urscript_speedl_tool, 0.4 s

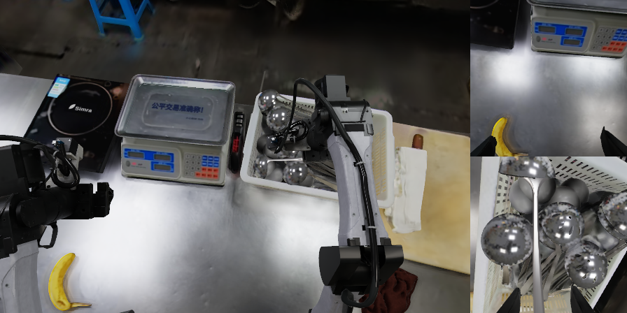R 175 674 361, -7 96 28, -7 -28 96, 42. L -314 594 210, 1 88 47, 100 -1 0, 92. Camera 903, -1 89 45, 100 1 0

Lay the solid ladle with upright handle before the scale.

speedl(in_tool([-0.079, -0.015, 0.091, 0.28, -0.05, -0.01]), a=5) # right
rq_move(139) # right
speedl(in_tool([0.000, 0.000, 0.000, 0.00, 0.00, 0.00]), a=5) # left
rq_move(0) # left
